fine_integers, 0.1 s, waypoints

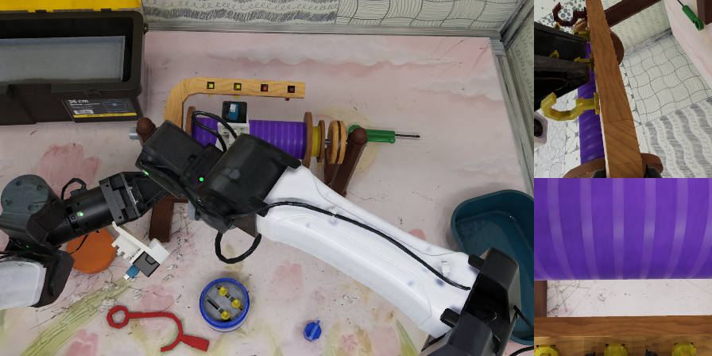R 287 3 192, 47 -4 -88, -5 -100 2, 25. L 311 96 175, 41 -91 1, 41 17 -90, 19. Camera -3 -11 843, 43 -4 -90, -1 -100 4
28688,253,19223,30227,-645,7472,2536,31062,9581,17520,332,18623,-17130,1874

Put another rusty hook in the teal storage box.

26920,469,23120,30269,-472,7609,2558,30991,9617,17576,304,18619,-17235,0
